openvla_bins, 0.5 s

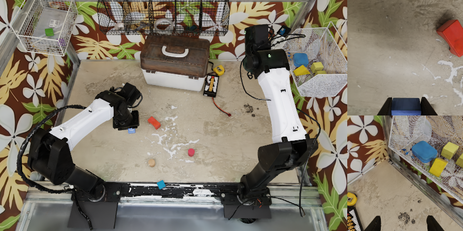R 345 -195 750, 61 -22 76, 69 61 -38, 52. L -183 48 906, 6 39 92, 99 -13 -1, 29. Camera 925, -2 -48 -87

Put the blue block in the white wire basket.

83 165 136 123 110 103 142 98 87 100 157 126 119 0
